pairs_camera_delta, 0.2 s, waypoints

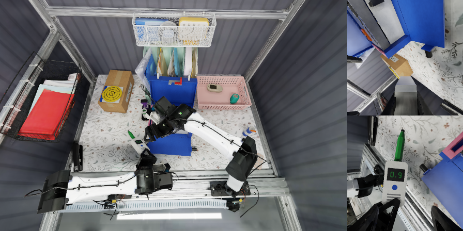R -103 102 688, -63 51 59, 61 -15 78, 73. L -136 179 698, -18 -49 85, -41 83 39, 26. Camera 850, 1 -46 -89

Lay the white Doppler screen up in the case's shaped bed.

R: position x=-24 y=+7 z=+1 rotation rx=-5.9 ry=+1.1 rz=-1.2 grip=+1 | L: position x=-9 y=-7 z=-3 rotation rx=+3.4 ry=-4.2 rz=+2.7 grip=-26
